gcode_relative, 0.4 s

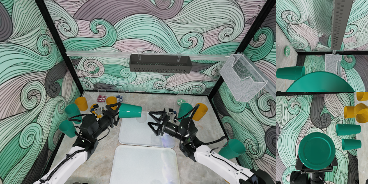R 322 -13 267, 47 88 -2, -2 -2 -100, 93. L 366 154 282, 82 -58 -3, 0 -6 100, 81. Camera -46 39 852, 69 3 -72, 5 -100 1

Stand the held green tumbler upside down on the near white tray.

T2 G91 G1 X-4.5 Y-12.8 Z-0.2 A-0.7 B-0.4 C-0.1 S40.5
